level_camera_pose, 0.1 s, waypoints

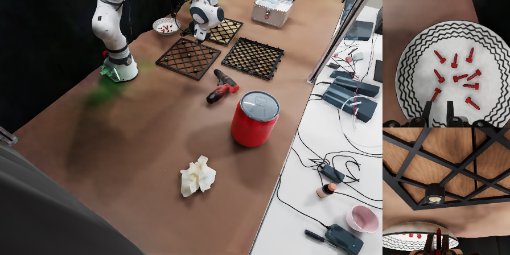R -56 770 1270, -60 62 51, -65 0 -76, 11. L -130 740 1455, -32 94 -12, -37 -1 93, 17. Camera 859, 0 83 56, 100 0 0
R486692568440562551435500424011 L468685614468594488463499593017

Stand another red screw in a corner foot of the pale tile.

R488698568435554553437500423000 L455695613462592492479500598018
